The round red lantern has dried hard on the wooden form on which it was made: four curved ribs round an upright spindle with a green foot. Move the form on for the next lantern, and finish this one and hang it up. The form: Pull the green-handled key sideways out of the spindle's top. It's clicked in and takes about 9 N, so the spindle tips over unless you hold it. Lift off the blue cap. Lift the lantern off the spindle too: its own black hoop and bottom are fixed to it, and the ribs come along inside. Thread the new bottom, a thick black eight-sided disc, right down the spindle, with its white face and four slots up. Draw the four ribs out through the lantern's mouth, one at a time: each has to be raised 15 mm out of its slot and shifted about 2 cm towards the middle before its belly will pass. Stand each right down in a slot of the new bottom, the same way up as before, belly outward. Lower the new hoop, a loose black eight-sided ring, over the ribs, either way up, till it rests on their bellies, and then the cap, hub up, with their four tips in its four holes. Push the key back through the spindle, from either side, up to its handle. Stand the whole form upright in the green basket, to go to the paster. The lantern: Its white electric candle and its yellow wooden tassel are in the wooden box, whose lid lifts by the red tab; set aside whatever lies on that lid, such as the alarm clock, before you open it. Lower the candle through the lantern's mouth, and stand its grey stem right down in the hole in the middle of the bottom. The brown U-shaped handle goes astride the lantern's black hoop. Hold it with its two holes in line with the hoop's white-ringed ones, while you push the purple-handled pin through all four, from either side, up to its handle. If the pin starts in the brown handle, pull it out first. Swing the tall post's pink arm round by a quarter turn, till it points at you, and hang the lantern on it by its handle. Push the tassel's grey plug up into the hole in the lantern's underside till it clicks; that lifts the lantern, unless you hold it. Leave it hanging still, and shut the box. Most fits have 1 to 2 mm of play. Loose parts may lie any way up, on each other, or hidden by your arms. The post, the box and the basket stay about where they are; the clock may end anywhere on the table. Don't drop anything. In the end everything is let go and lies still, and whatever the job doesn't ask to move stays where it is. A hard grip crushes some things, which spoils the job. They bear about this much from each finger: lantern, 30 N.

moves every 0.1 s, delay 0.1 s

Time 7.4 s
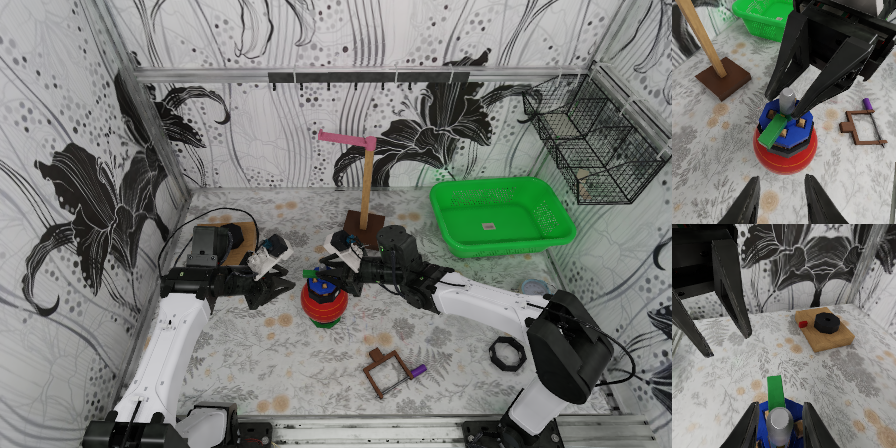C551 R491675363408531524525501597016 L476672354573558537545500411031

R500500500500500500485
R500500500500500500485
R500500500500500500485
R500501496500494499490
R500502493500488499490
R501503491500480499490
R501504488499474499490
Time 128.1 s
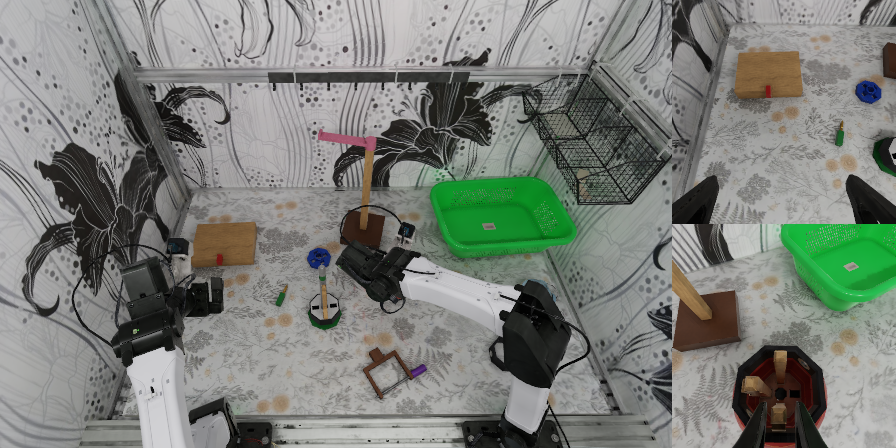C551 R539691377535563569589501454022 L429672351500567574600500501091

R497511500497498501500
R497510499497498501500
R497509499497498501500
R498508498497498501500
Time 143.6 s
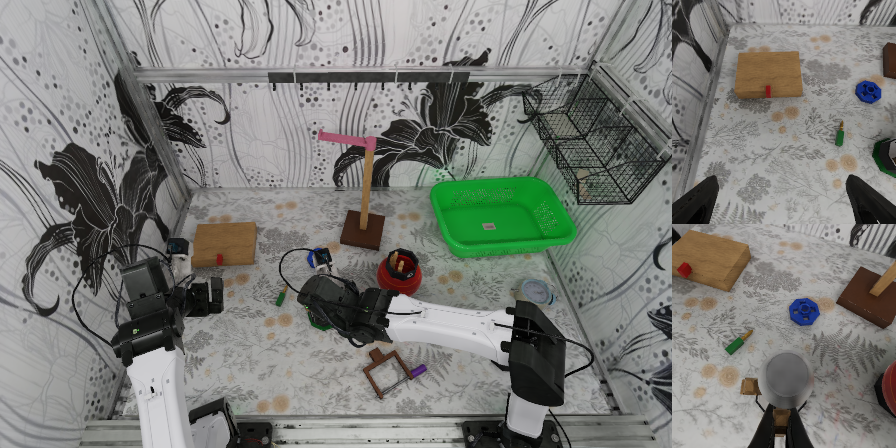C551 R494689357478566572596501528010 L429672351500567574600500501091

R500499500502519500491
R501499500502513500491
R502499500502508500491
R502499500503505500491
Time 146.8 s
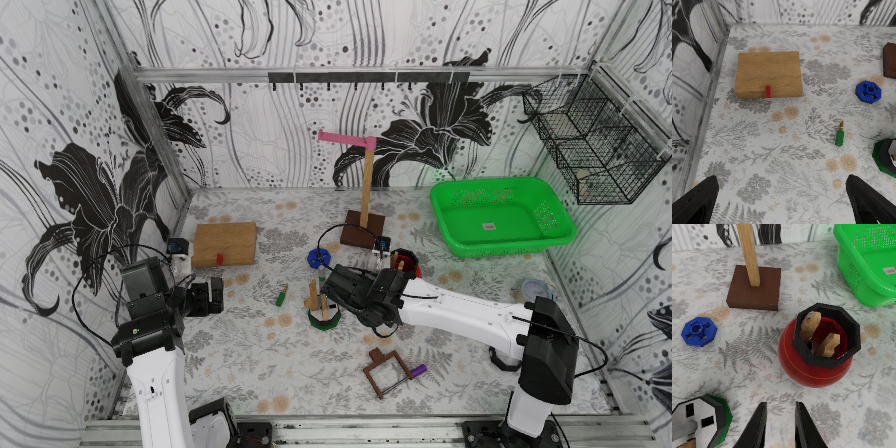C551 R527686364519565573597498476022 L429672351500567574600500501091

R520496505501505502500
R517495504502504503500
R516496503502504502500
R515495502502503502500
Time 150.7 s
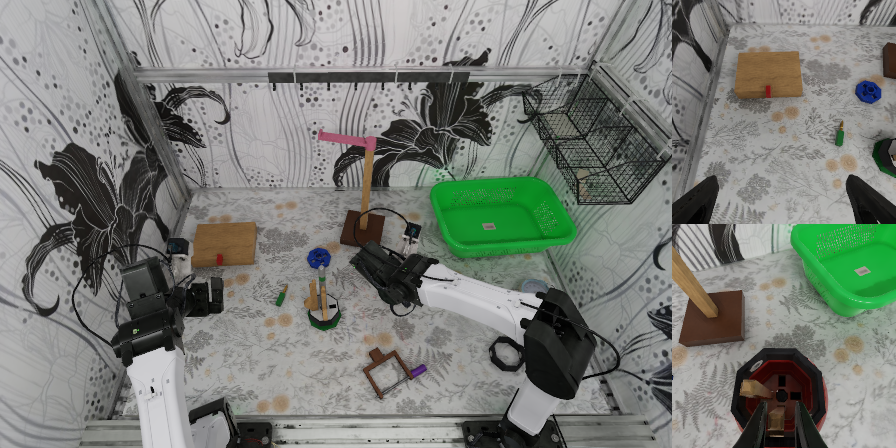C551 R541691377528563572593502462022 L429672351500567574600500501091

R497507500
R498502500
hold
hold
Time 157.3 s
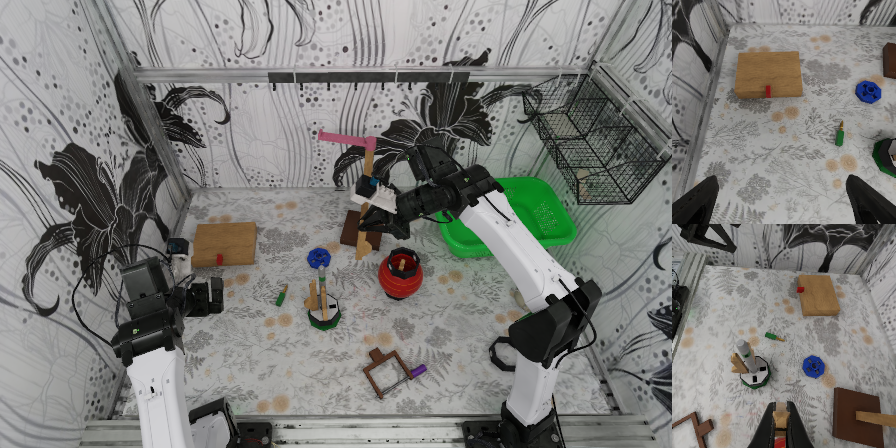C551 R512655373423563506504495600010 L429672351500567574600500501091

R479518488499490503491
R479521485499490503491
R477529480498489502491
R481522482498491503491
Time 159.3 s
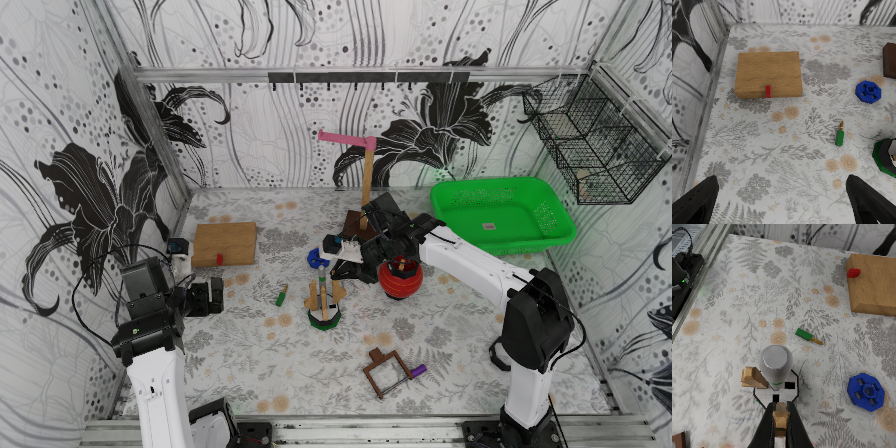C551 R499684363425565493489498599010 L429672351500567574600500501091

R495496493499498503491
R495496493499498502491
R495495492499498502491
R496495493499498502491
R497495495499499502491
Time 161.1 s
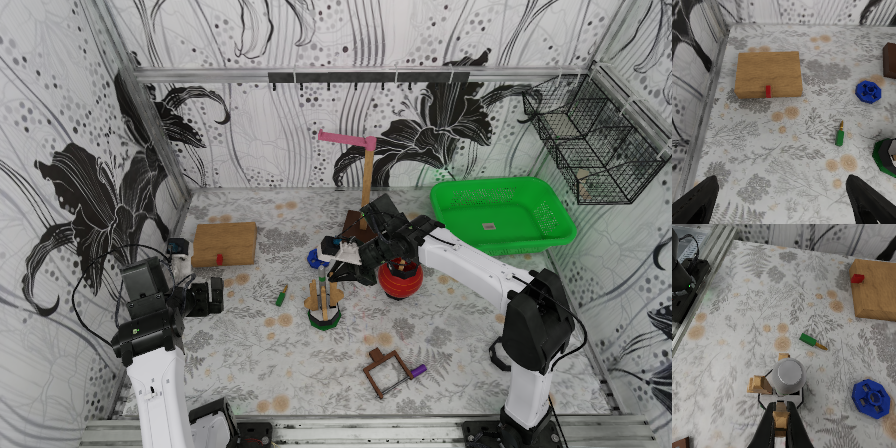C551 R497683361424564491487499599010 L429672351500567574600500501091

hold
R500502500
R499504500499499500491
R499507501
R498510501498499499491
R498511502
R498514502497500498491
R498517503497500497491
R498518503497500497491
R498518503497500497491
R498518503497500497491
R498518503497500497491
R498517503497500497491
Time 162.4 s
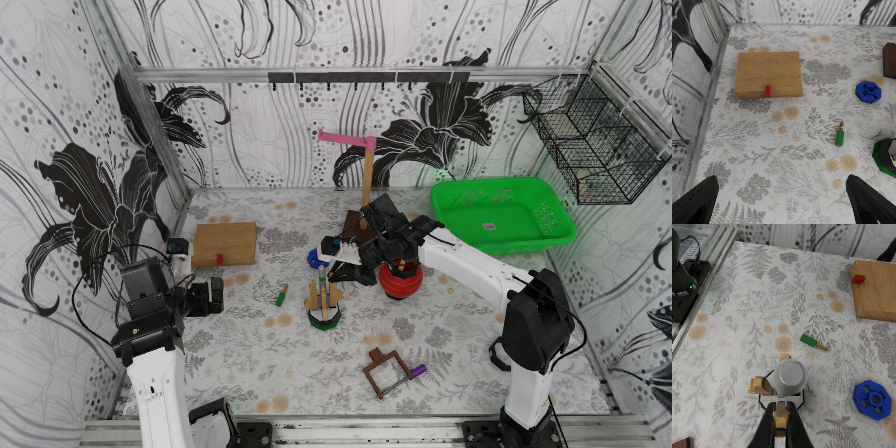C551 R497684361424564490487500599010 L429672351500567574600500501091

R499514502498500498491
R499507501
R500507501
R500507501
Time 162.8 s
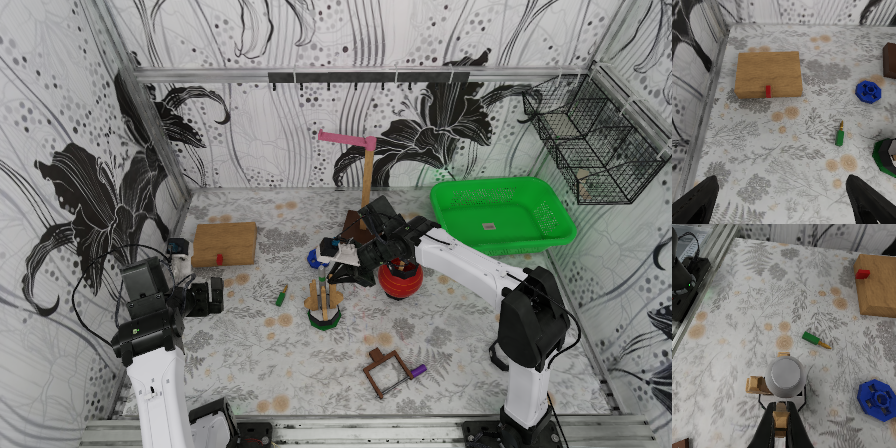C551 R497685361424564489487501599010 L429672351500567574600500501091

R500507501
R500507501
R500506501
R501506501
R502505499
R502505500
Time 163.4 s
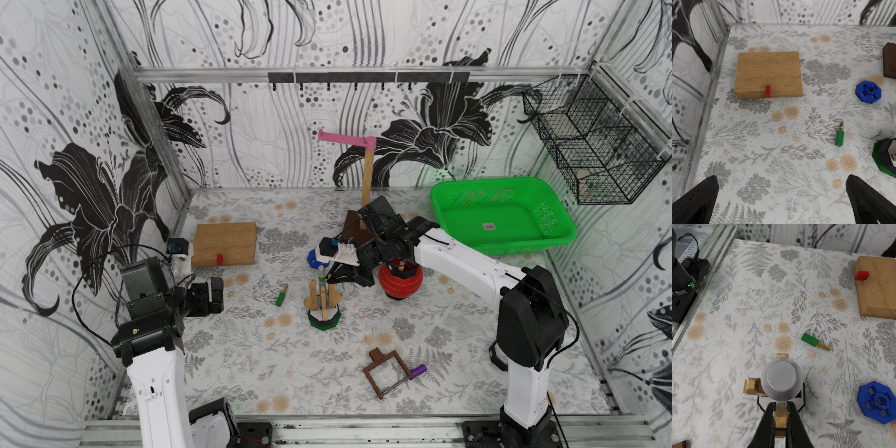C551 R496686361424564489487501599010 L429672351500567574600500501091

R502505500
R502505500
R502505500
R502505500
R502505499
R502505499
R501498499
R502493498
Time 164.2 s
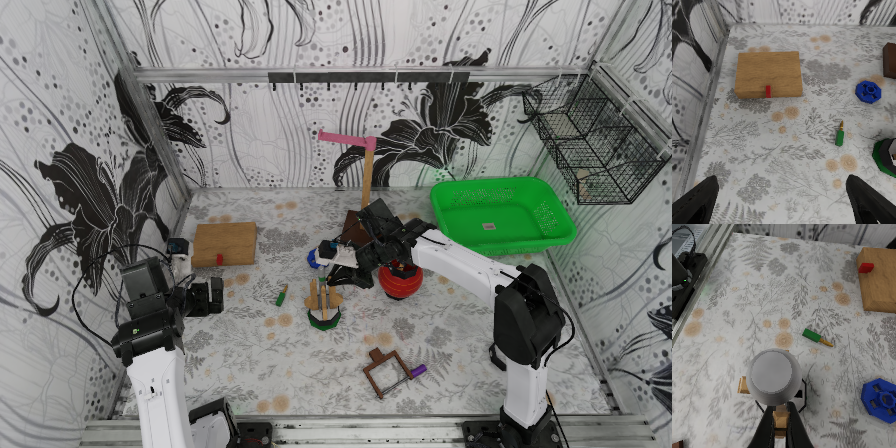C551 R496689362425565489487502599010 L429672351500567574600500501091

R502493498
R502496498
R501499498502500502491
R500497501502506502491
R499496505502512502491
R498495506501520502491
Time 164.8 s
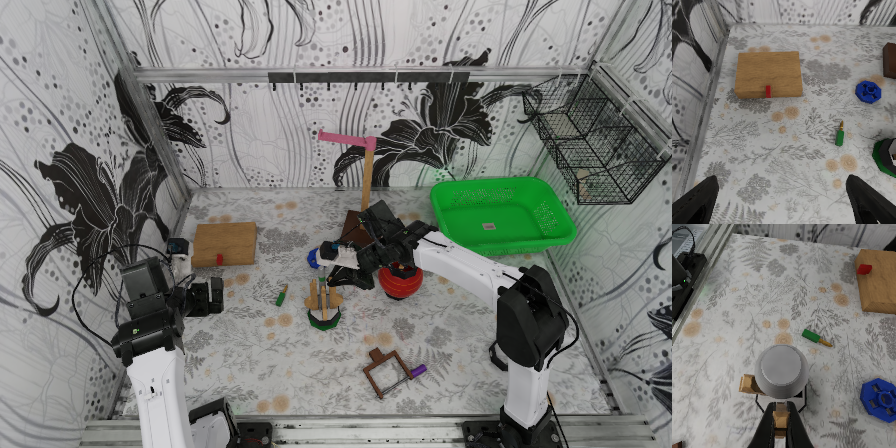C551 R497689361424564491489501599010 L429672351500567574600500501091

R498494505501525501491
R498495504501528501491
R499495505500529501491
R501495505499530502491
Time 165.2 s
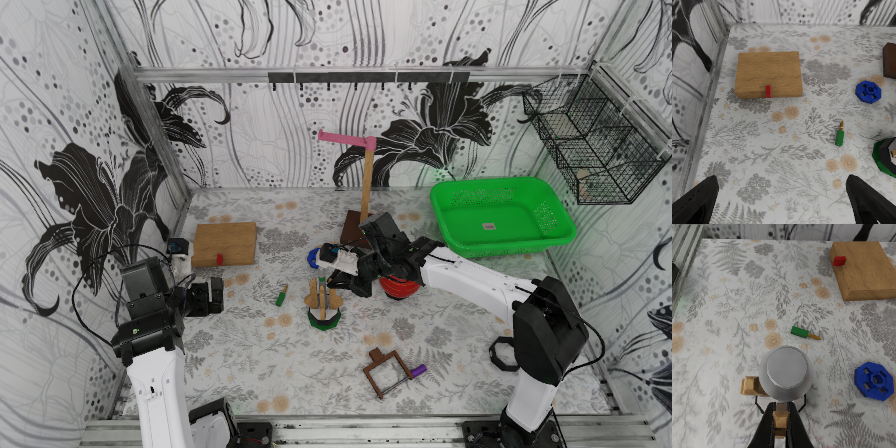C551 R497689360424564510512499599010 L429672351500567574600500501091

R501496505498531502491
R502496504498531502491
R502497504498531502491
R503497504498531502491
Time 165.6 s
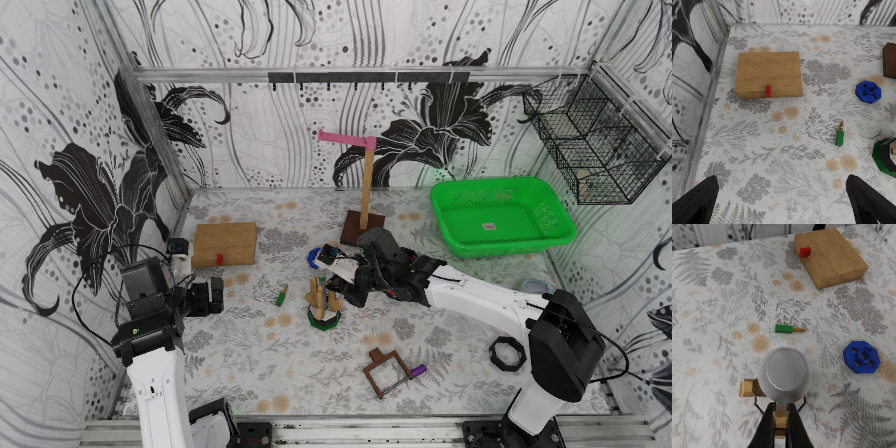C551 R496689360429565527535499594010 L429672351500567574600500501091

R504498504499531502491
R504498503499531503491
R505498502499531503491
R505499502498531503491
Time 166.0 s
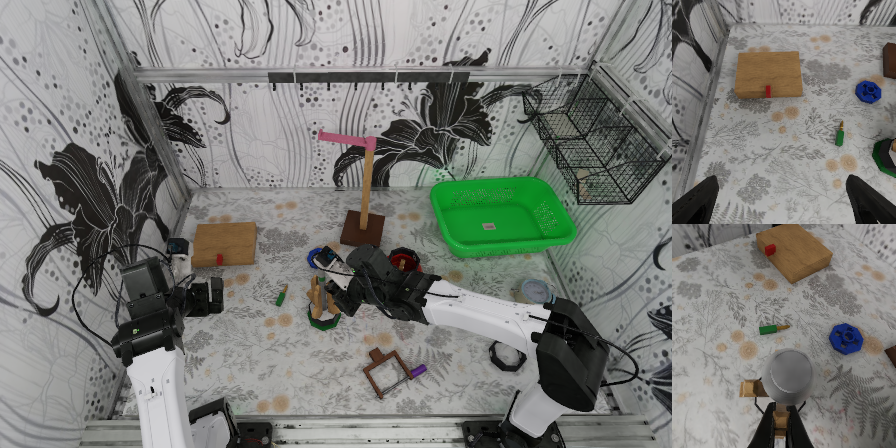C551 R496689358440565547561498580010 L429672351500567574600500501091

R505499502498530503491
R505499502498530502491
R505499502498530502491
R505500502497530501491
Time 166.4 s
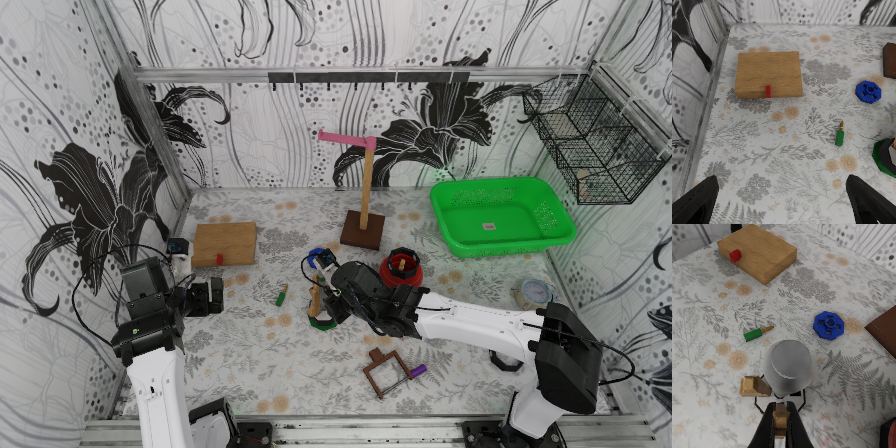C551 R495689357452564560577499564010 L429672351500567574600500500091

R506500501498530501491
R505500501498529501491
R504499500498528501491
R501499500498522502491
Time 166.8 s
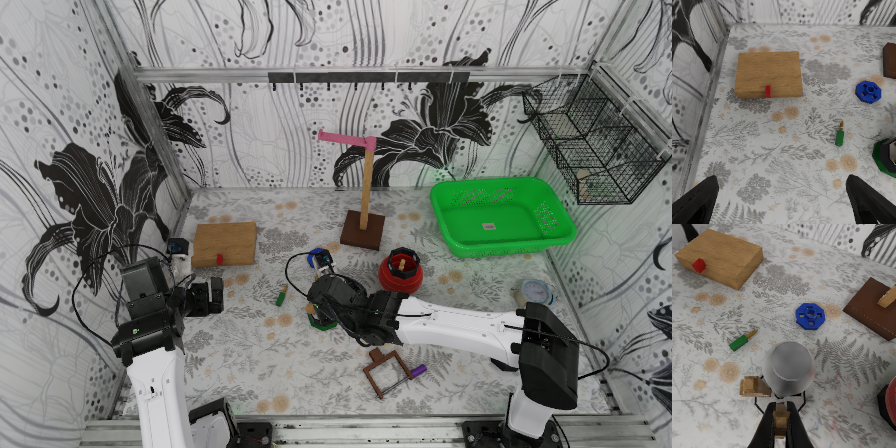C551 R494689357469564570591499541010 L429672351500567574600500500091

R498498500499516502491
R500498500499510503491
R500498501499506503491
R500498501499504503491
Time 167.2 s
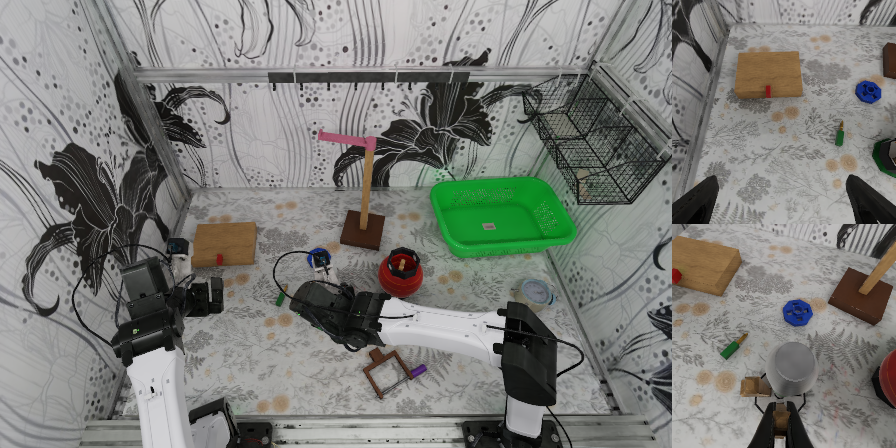C551 R494689357479564574596499528010 L429672351500567574600500500091

R499498501499502502491
R499498501499502501514
R499498501499501501514
R498498500499501501512
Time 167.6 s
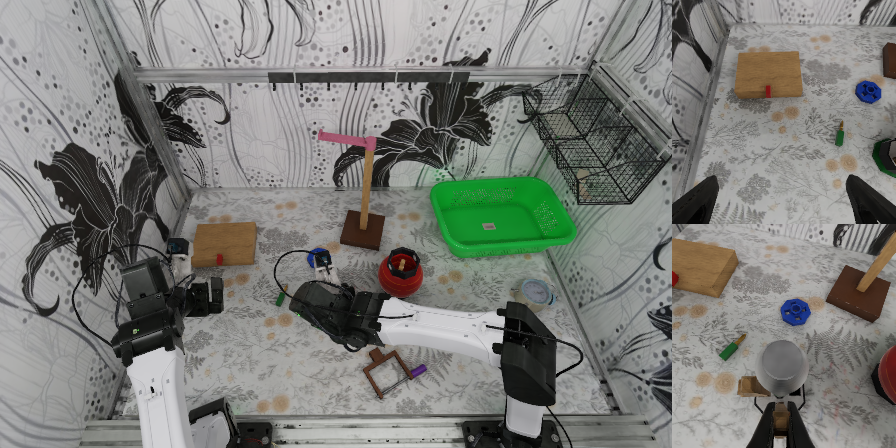C551 R495691357482566573597498526022 L429672351500567574600500500091

R496491501501500504500
R494486502502500506500
R494487502502500505500
R494488502502500505500
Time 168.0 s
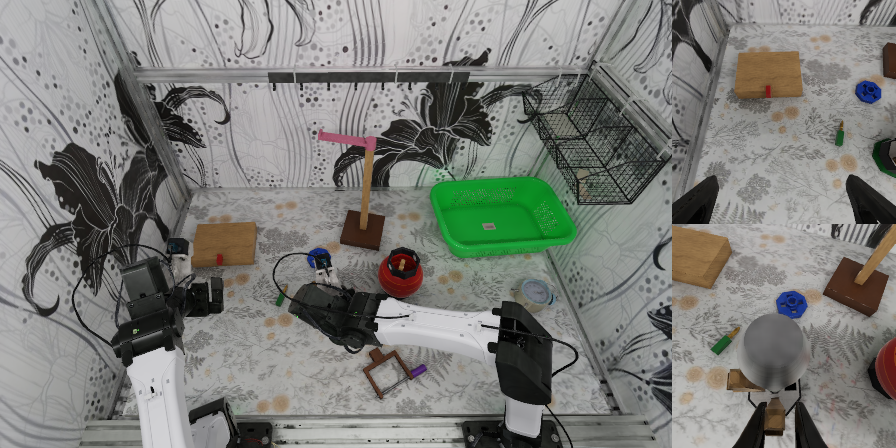C551 R495691356483566573597497525023 L429672351500567574600500500091

R495489502502500505500
R500490496501500503500
R505489490500501501500
R509484483
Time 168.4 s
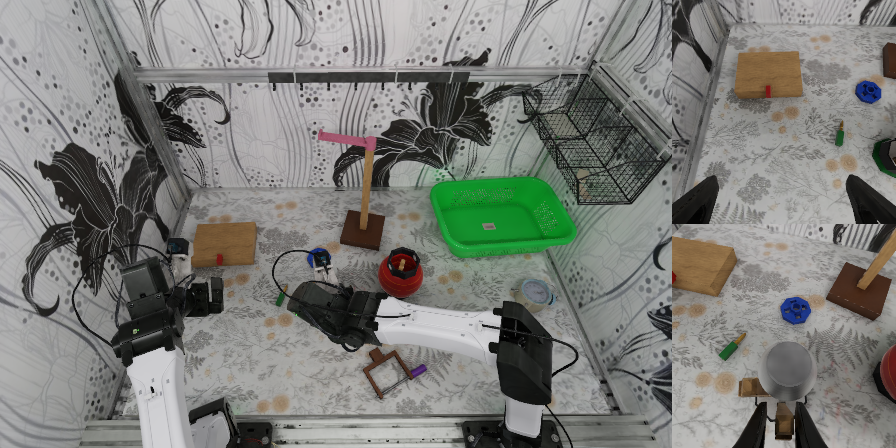C551 R493689356481565574597500525023 L429672351500567574600500500091

R513480479
R522475480501505499500
R530473483501509499500
R540482499501515498500
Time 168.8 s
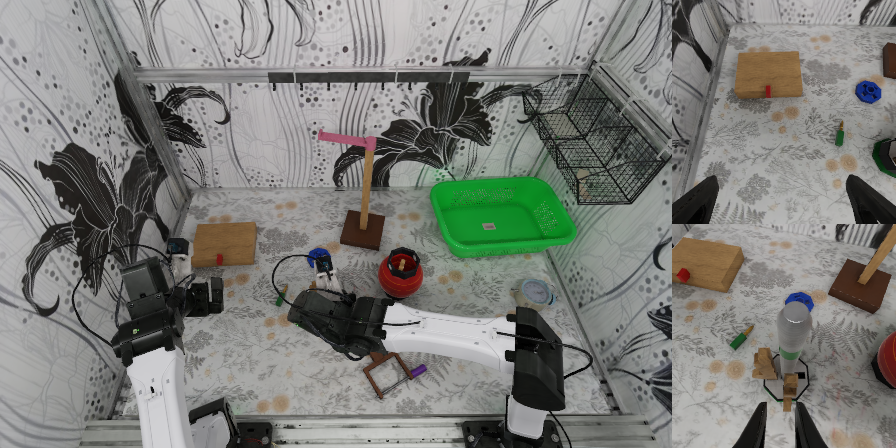C551 R495685350479566573597503525023 L429672351500567574600500500091

R548492512502519497500
R547500518502518496500
R551504522502520496500
R554507523501520495500
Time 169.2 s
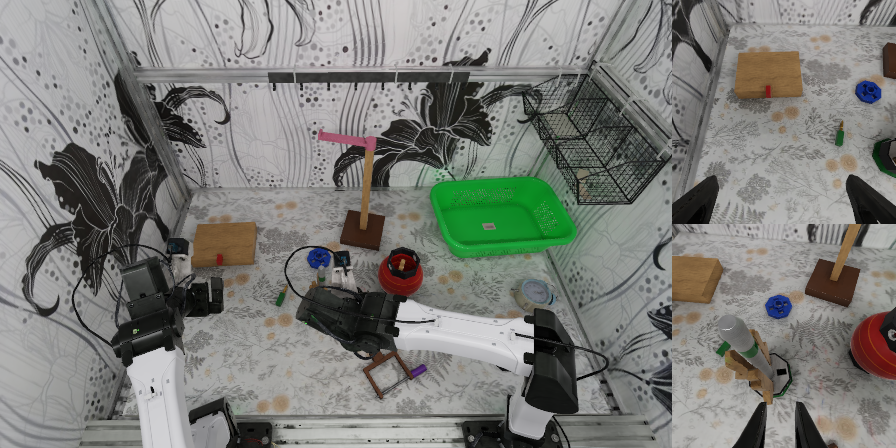C551 R503681351488565575599505512023 L429672351500567574600500500091

R550507519501518495500
R551506519501519495500
R552506519501519495500
R549506517501518495500
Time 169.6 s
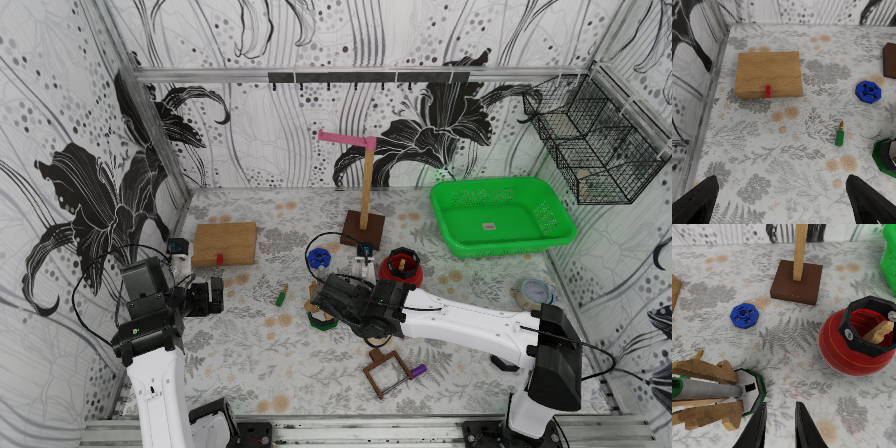C551 R515683358501566575600505494023 L429672351500567574600500500091

R548506515501517494500
R543504512501514494500
R540504510501513494500
R536503508501511494500
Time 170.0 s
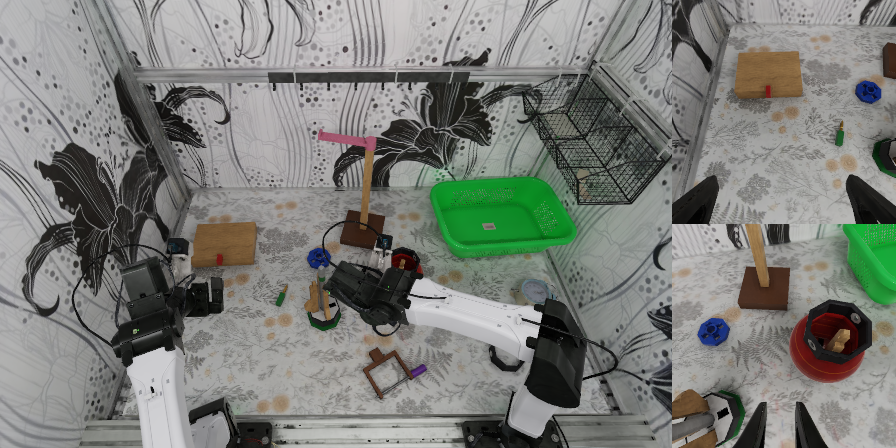C551 R524684363512567574598505479023 L429672351500567574600500500091

R533502506501510494500
R527502503501507494500
R525502503501506493500
R525502503501506493500
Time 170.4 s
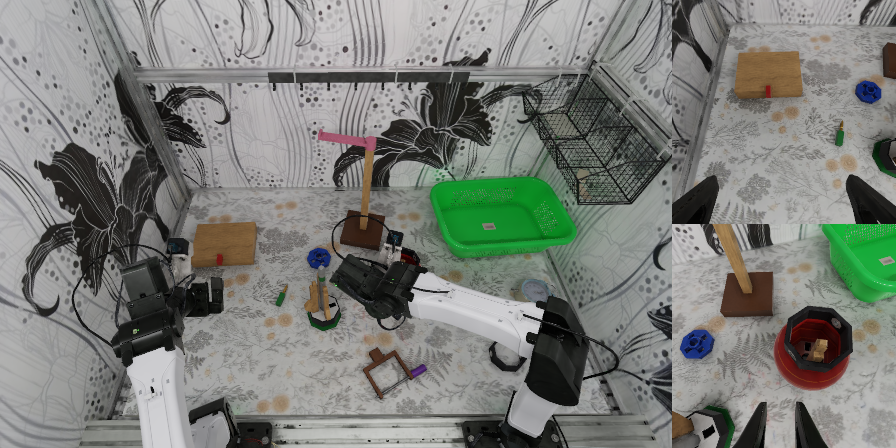C551 R529685366518567572596506471023 L429672351500567574600500500091

R525501503501506493500
R526502503500506493500
R526502503500506493500
R524502502500506493500
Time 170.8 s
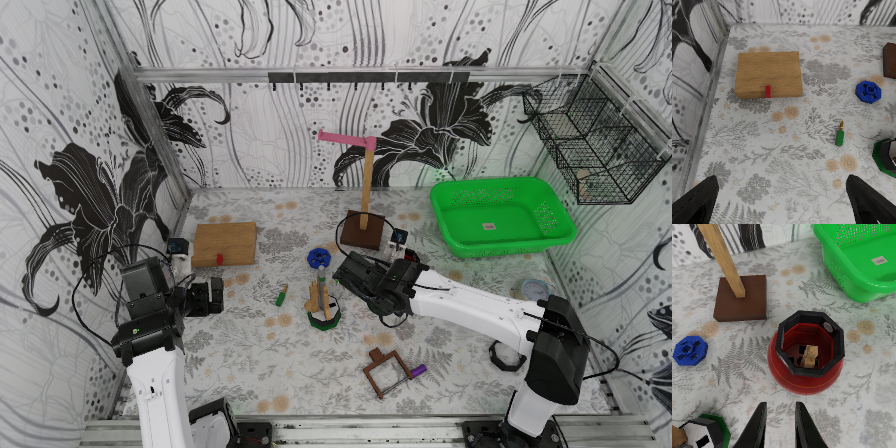C551 R532685367520567572595506468023 L429672351500567574600500500091

R521502501500505493500
R518502499500503493500
R517502499500503493500
R517502499500502493500
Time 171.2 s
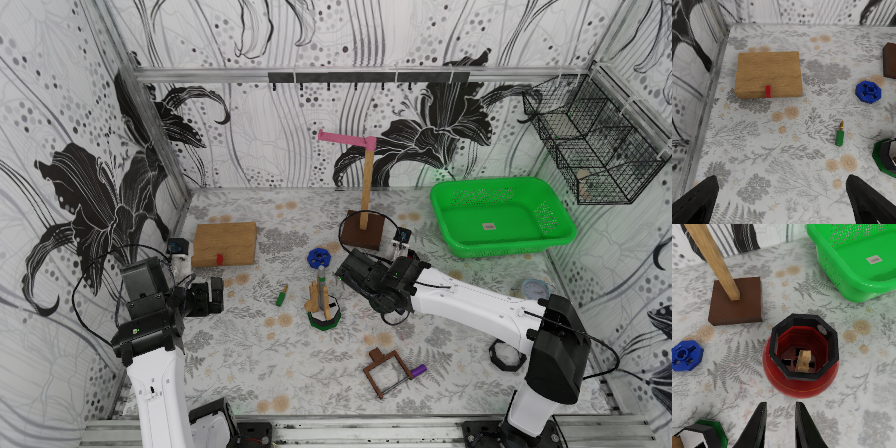C551 R533685368521567571594506466023 L429672351500567574600500500091

R517502499500502493500
R514501499500502494500
R509499499501501496500
R505498499
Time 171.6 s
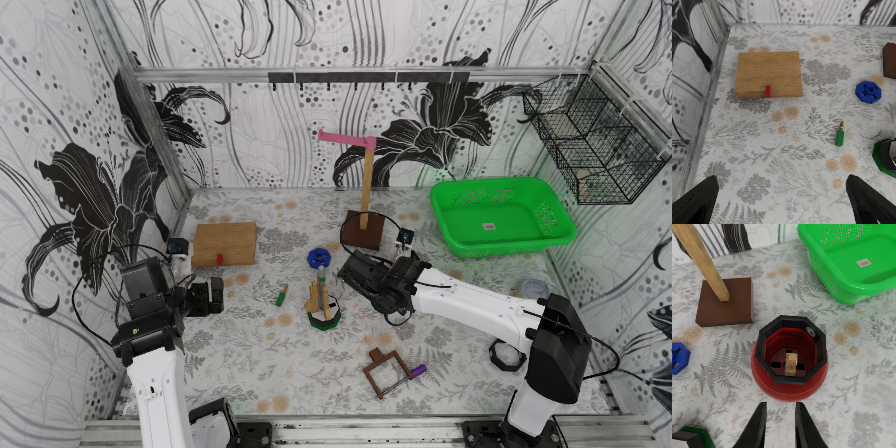C551 R536686368526566571593502464023 L429672351500567574600500500091

R502498500
hold
hold
hold
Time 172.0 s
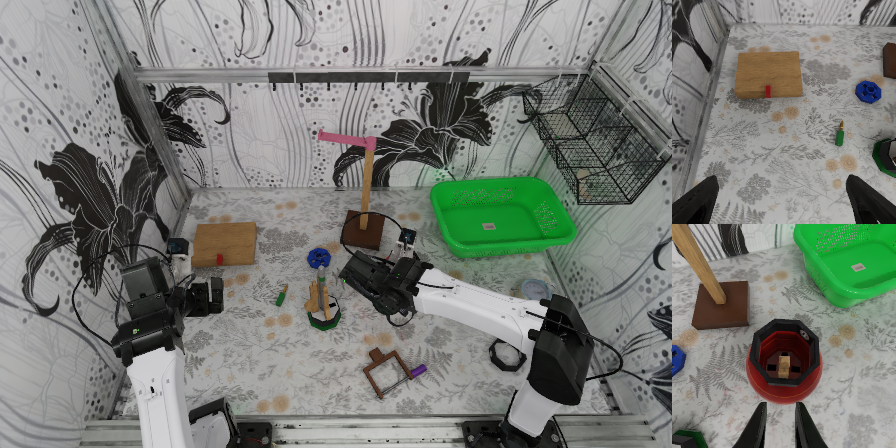C551 R538685368527565571593501464023 L429672351500567574600500500091

hold
R501505507500501501500
R503509515
R505513519500502500500
R503517519
R499518515499500500500
R497520513
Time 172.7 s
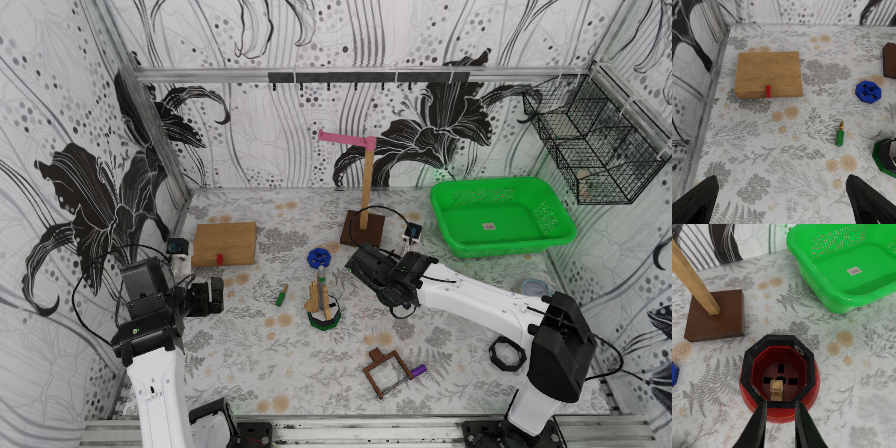C551 R541686373529564572592502461023 L429672351500567574600500500091

R496518509
R497517508
R497517507497499500500
R498519507497500500500
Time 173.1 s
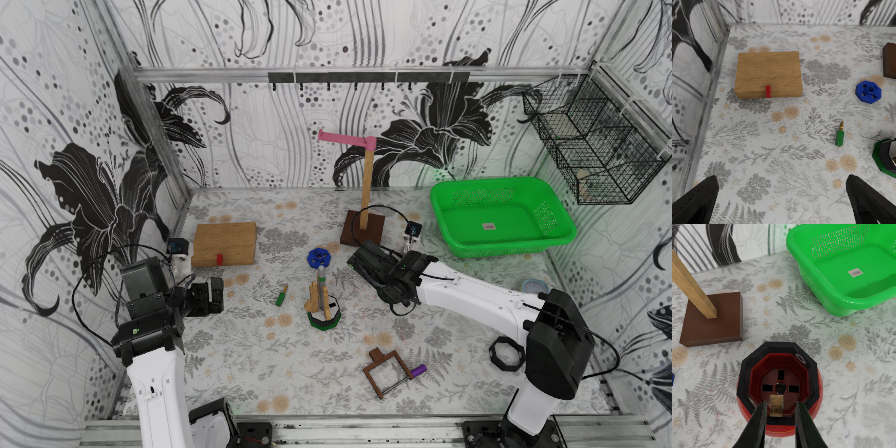C551 R542688375530563572592502460023 L429672351500567574600500500091

R498520507497500500500
R498521507496499499500
R496518505496499499500
R495516503497498500500
